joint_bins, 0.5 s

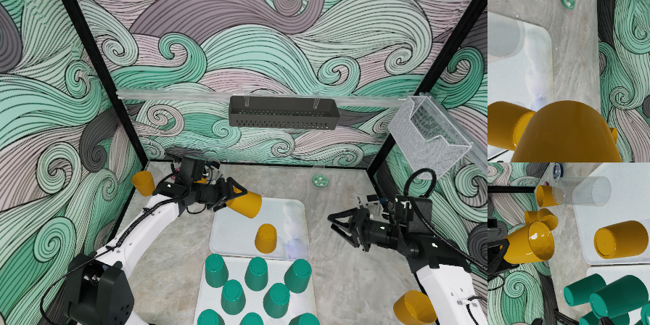R joints -5 66 66 -49 -49 43, 284 -200 280, 50 71 -49, -19 -47 -86, 35. L joints -16 95 81 -31 43 -41, 384 74 243, 31 -80 -51, -6 -55 83, 72. Camera -46 39 852, 69 3 -72, 5 -100 1

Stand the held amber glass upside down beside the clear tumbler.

99 119 137 75 161 81 98 125 145 163 82 91 161 87
